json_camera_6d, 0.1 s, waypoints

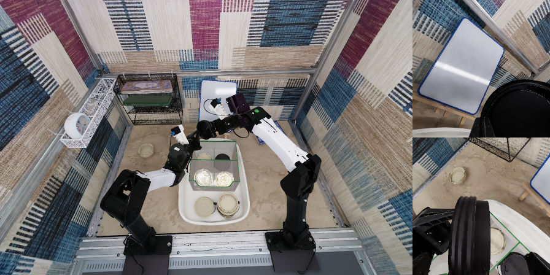R 26 -42 809, -66 17 73, 66 -34 67, 92. L -44 -24 852, 38 -76 53, 69 -16 -71, 2. Camera 891, -2 -64 -77
{"right": {"position": [0.026, -0.042, 0.809], "rotation": [-0.362, -0.925, -0.114, 0.655, -0.339, 0.675], "gripper": 0.092}, "left": {"position": [-0.044, -0.024, 0.852], "rotation": [-0.622, -0.634, -0.460, 0.686, -0.156, -0.711], "gripper": 0.002}}

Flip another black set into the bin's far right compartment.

{"right": {"position": [0.025, -0.043, 0.806], "rotation": [-0.370, -0.920, -0.128, 0.640, -0.353, 0.682], "gripper": 0.092}, "left": {"position": [-0.044, -0.023, 0.854], "rotation": [-0.617, -0.641, -0.456, 0.688, -0.157, -0.709], "gripper": 0.000}}
